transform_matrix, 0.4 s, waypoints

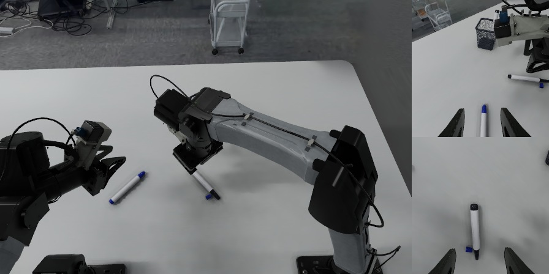R 269 29 92, 7 6 -100, 64 -77 0, 57. L 249 215 175, 63 -55 -55, -65 -76 0, 42. Camera -2 16 698, 49 -2 -87, -4 -100 0
right matrix: 0.767 0.637 0.072 0.269 0.634 -0.771 0.063 0.029 0.096 -0.003 -0.995 0.092; gripper: 0.057
left matrix: 0.420 -0.654 0.628 0.249 -0.361 -0.756 -0.546 0.215 0.833 0.003 -0.554 0.175; gripper: 0.042

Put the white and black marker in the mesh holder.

right matrix: 0.750 0.660 0.031 0.261 0.659 -0.751 0.035 0.033 0.046 -0.006 -0.999 0.056; gripper: 0.056
left matrix: 0.417 -0.642 0.643 0.233 -0.358 -0.766 -0.534 0.230 0.836 -0.007 -0.549 0.178
